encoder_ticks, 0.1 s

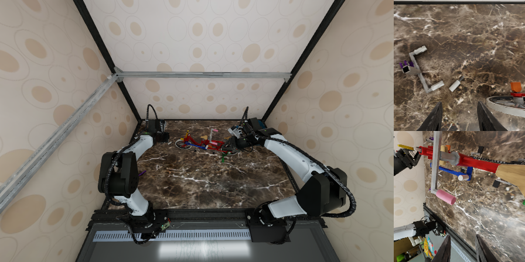R joints 15 89 74 -50 -42 20, 310 -107 211, 13 73 -67, 12 -69 -72, 31. L joints -2 100 67 -18 7 1, 458 269 123, 62 -15 -77, -12 -99 9, 42. Camera -55 63 793, 65 -1 -76, -1 -100 1
2222,3058,2888,1475,1574,2278,31,2024,3188,2816,1845,2131,2059,42

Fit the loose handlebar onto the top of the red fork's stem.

2222,3058,2888,1475,1574,2278,32,2042,3233,2809,1918,2013,1938,43
